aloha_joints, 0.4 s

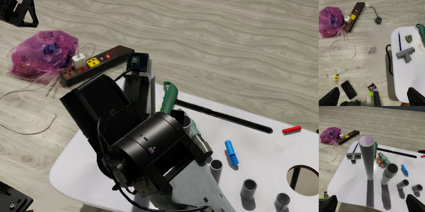R joints 73 44 73 -77 40 37, 148 -117 317, 76 30 -58, 36 -93 -1, 94. L joints 13 76 98 -83 7 11, 276 273 308, 50 -1 -87, 0 -100 2, 95. Camera -207 -337 817, 59 31 -75, 47 -88 0
[0.226, 1.324, 1.706, -1.445, 0.127, 0.186, 1.00, 1.276, 0.775, 1.270, -1.348, 0.697, 0.638, 0.99]

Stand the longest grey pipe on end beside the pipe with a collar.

[0.226, 1.324, 1.706, -1.445, 0.127, 0.186, 1.00, 1.281, 0.775, 1.301, -1.350, 0.723, 0.631, 1.00]
